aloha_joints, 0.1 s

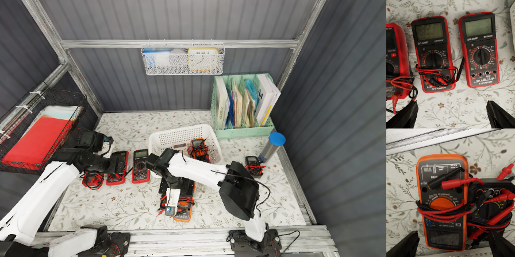R joints 59 115 95 -78 -3 -111, 168 0 85, -13 -10 -99, 16 98 -12, 86. L joints -4 71 61 -61 -2 -4, 266 290 149, 32 0 -95, 0 -100 0, 85. Camera -52 -58 798, 63 -1 -77, -2 -100 0
[-0.062, 1.236, 1.066, -1.066, -0.037, -0.061, 0.97, 1.032, 2.011, 1.664, -1.365, -0.056, -1.936, 0.99]

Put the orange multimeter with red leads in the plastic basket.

[-0.062, 1.236, 1.066, -1.066, -0.037, -0.061, 0.98, 1.040, 2.029, 1.647, -1.399, -0.049, -1.937, 1.00]
